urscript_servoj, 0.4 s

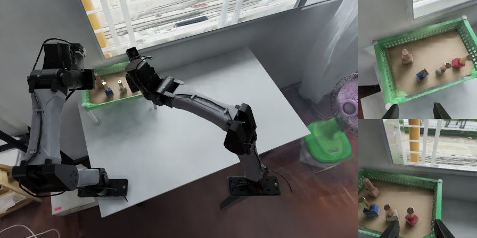R joints 59 118 116 -26 29 14, 375 151 299, 81 40 -43, 45 -89 1, 42. L joints 3 75 89 -64 4 3, 333 321 311, 64 -2 -77, -3 -100 0, 41. Camera -175 -8 937, 47 0 -88, -2 -100 -1
servoj([1.0286, 2.0618, 2.0294, -0.4559, 0.5141, 0.2375]) # right
rq_move(139) # right
servoj([0.0550, 1.3128, 1.5594, -1.1147, 0.0674, 0.0604]) # left
rq_move(140) # left

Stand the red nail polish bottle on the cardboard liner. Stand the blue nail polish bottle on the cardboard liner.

halt
